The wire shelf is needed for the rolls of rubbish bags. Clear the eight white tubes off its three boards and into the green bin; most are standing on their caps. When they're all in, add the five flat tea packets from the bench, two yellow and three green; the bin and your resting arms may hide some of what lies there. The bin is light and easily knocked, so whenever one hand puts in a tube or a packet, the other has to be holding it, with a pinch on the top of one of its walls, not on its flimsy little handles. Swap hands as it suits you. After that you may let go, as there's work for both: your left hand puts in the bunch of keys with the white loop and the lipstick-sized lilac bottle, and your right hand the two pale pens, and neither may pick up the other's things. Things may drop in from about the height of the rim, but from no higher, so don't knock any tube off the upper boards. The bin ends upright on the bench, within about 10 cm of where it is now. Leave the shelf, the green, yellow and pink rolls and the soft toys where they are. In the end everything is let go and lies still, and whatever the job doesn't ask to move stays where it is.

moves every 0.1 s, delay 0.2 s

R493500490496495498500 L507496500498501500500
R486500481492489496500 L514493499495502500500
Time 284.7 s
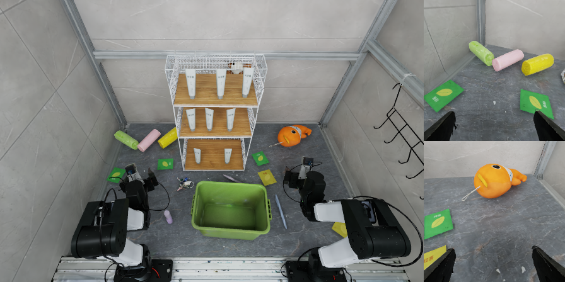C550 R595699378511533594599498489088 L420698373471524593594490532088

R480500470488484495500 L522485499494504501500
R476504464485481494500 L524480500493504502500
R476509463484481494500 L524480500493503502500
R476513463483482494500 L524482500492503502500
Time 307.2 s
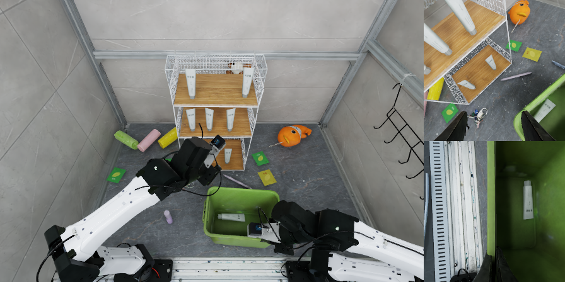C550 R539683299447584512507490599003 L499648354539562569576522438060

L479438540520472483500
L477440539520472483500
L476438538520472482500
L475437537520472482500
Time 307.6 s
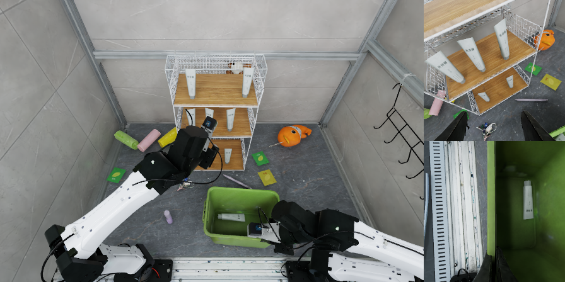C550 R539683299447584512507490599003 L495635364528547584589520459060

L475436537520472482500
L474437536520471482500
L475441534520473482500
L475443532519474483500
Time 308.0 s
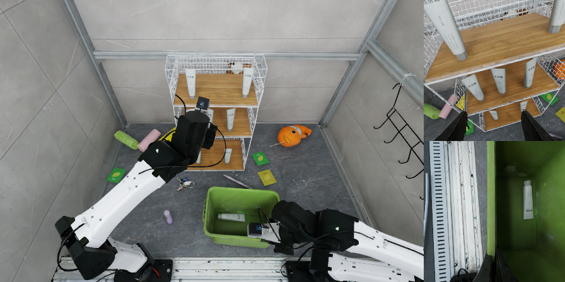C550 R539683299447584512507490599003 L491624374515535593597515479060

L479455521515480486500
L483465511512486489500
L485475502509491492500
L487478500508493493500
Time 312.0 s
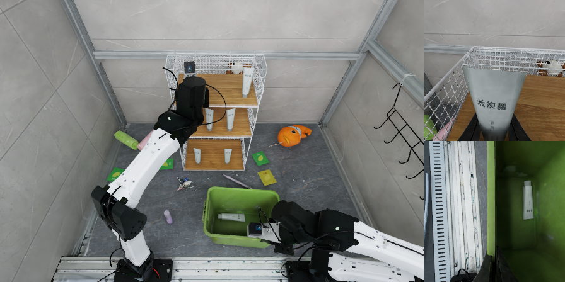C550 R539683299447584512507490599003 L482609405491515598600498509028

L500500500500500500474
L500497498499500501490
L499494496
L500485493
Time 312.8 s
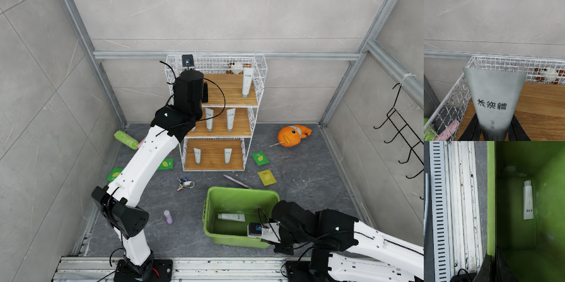C550 R539683299447584512507490599003 L482603404492513599600497509028

L503511498496500502490
L503508498497500502490
L503508498497500501490
L503507498
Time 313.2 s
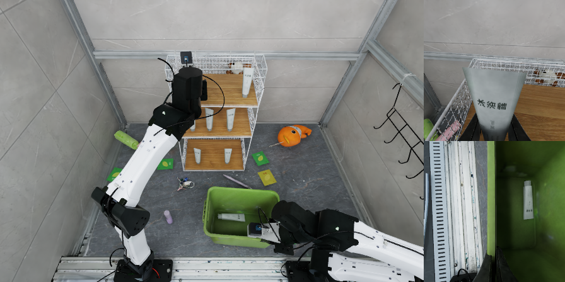C550 R539683299447584512507490599003 L481601404492513599600496509028

L502505499
L500503500
L499502500
hold
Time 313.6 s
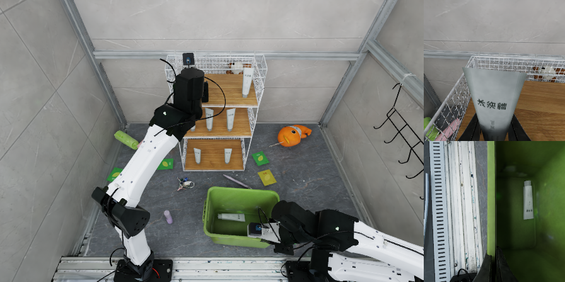C550 R539683299447584512507490599003 L483602403493515599600498508028

hold
hold
hold
hold
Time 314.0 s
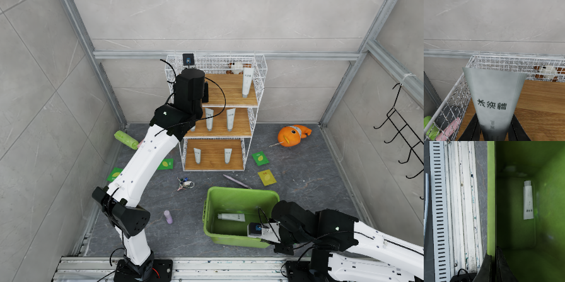C550 R539683299447584512507490599003 L482603403492515598600498509028

L504503490497504503490
L509507480493509506490
L513510469490513508490
L512507460490516508490
L511503454491519508490
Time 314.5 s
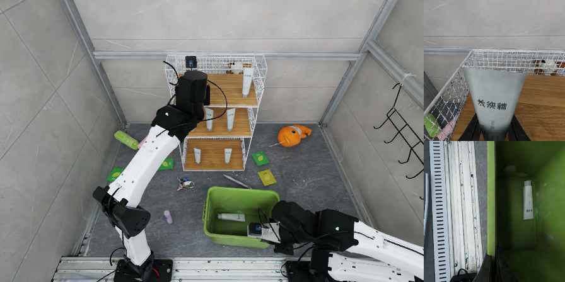C550 R539683299447584512507490599003 L484607401494520598600502506028

L511503452491520508490
L512509454491521508490
L515517457490521509490
L516525459490521509490
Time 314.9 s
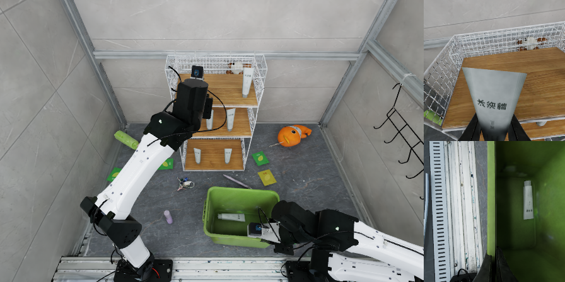C550 R539683299447584512507490599003 L489610389508530595599509489028

L517527461490521509490
L516527462491521509490
L515524463492521508490
L514525464492521507490
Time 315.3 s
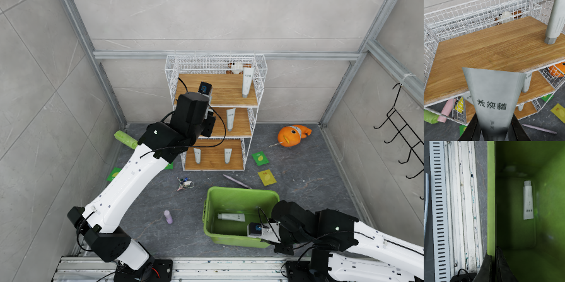C550 R539683299447584512507490599003 L494620378521543588594515470028

L514525464492521507490
L514526465493521507490
L515527466493522507490
L515528466493522506490
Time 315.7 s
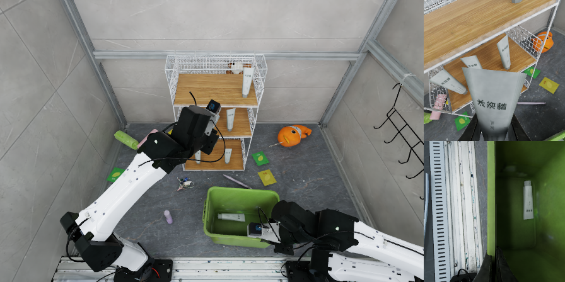C550 R539683299447584512507490599003 L498631368532554578586519452028

L514527467492521506490
L515527467492521506490
L515527467493521506490
L514528467492522506490
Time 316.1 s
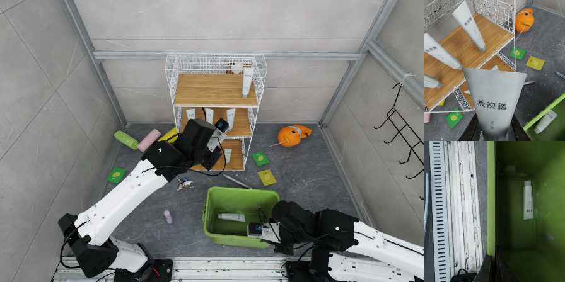C550 R539683299447584512507490599003 L502641361539563567575520437028

L513528467492522506490
L513527468492522505490
L514529468492522505490
L513531467492522506490
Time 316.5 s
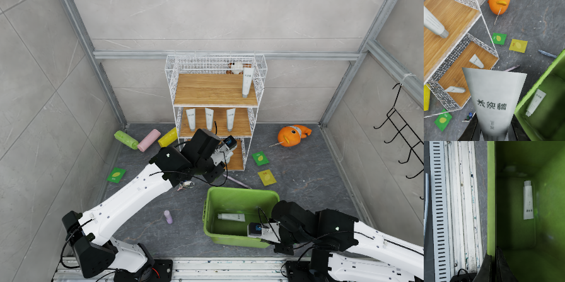C550 R539683299447584512507490599003 L507654351544574551559519421028

L513532468491522506490
L513534469490522507490
L513537470490522507490
L511539469489522507490
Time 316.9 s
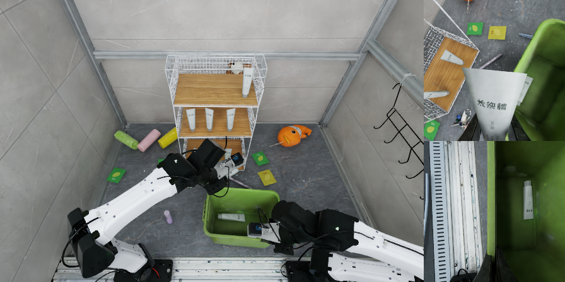C550 R539683299447584512507490599003 L510665343546581536542516410028

L510538468489522507490
L507524476492516504490
L506521478492515503490
L504519479493514503490
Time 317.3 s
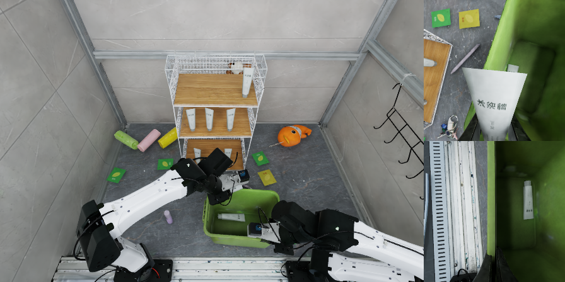C550 R539683299447584512507490599003 L513677336543588520524510403028

L504521479492514503490
L503518481493512503490
L502515483493510502490
L501511485494508502490
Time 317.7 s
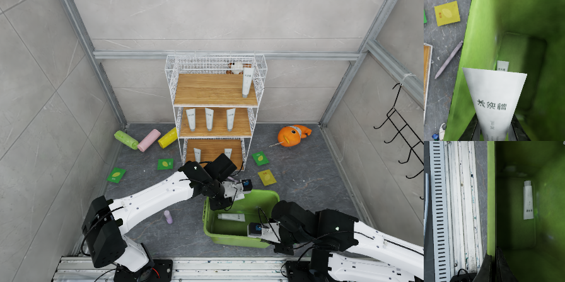C550 R539683299447584512507490599003 L514683332541590512514506401028

L500511486494507502490
L500511486494507502490
L499511486494506502490
L499510486494506502490
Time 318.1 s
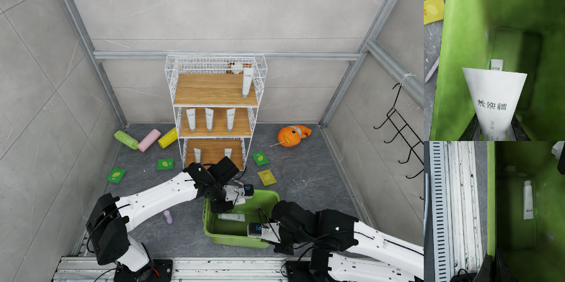C550 R539683299447584512507490599003 L515687329539592506508503400027

L499510486494506501490
L499508488495505501490
L499505489495504500490
L500502491496504500490
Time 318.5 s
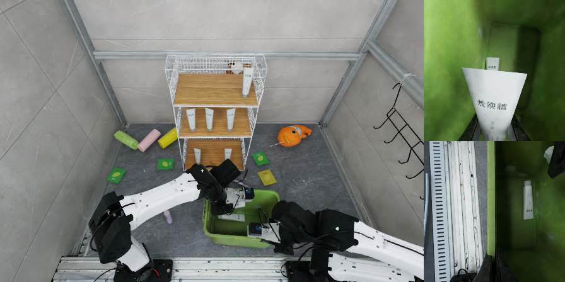C550 R539683299447584512507490599003 L514690328537593503506502400027

L500501492496504499529
L500501492496504499529
L500501492496503499524
L499501493497503500500
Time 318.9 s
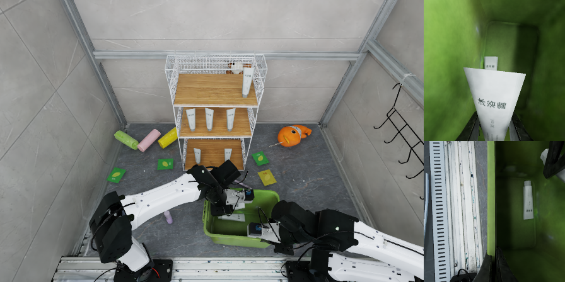C550 R539683299447584512507490599003 L514690327536593502505501400043

L498502495497502500500
L498502496
L498501498
hold
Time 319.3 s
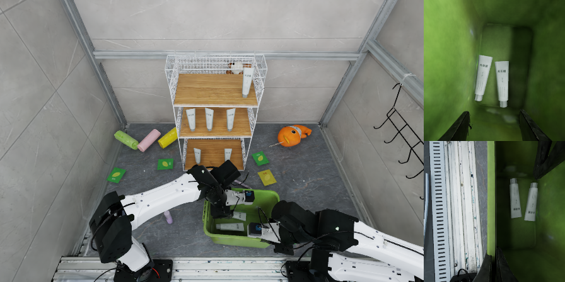C550 R539683299447584512507490599003 L515690326537593499502498400055

hold
hold
hold
hold
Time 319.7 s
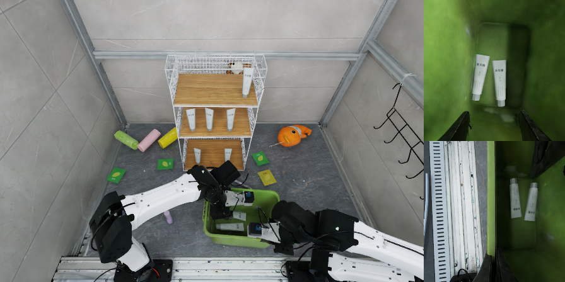C550 R539683299447584512507490599003 L515691325537593498501497400055

L499488501501499497500
L497476501502498493500
L496459506503497488500
L496444511505496482500
L498432519506496478500
L501428523507496477500
L502427530508496476500
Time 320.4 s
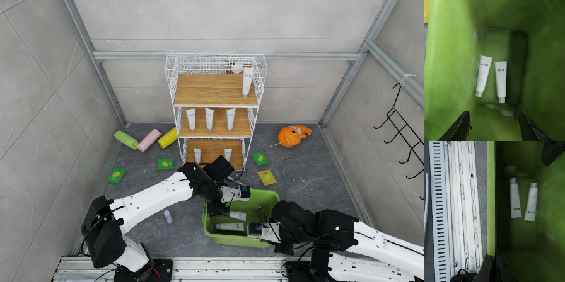C550 R539683299447584512507490599003 L513683327545589500504498400055

L502428533508496476500
L502427536508495476500
L503425538509495475500
L505426540509495475500
